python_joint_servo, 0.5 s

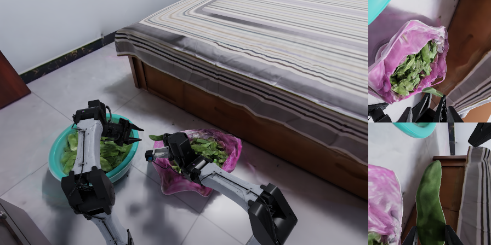R joints 45 95 70 2 15 -80, 393 100 247, 81 45 -37, 36 11 93, 30. L joints 16 107 109 -82 50 -46, 394 211 268, 33 -70 -63, 71 -25 65, 38. Camera -88 12 890, 67 2 -75, 2 -100 0
right.servo_j([0.778, 1.660, 1.220, 0.043, 0.258, -1.395])
right.gripper.move(0.030)
left.servo_j([0.285, 1.867, 1.906, -1.432, 0.878, -0.806])
left.gripper.move(0.038)

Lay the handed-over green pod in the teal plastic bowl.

right.servo_j([0.779, 1.658, 1.217, 0.072, 0.243, -1.401])
right.gripper.move(0.028)
left.servo_j([0.281, 1.863, 1.901, -1.424, 0.884, -0.806])
left.gripper.move(0.037)
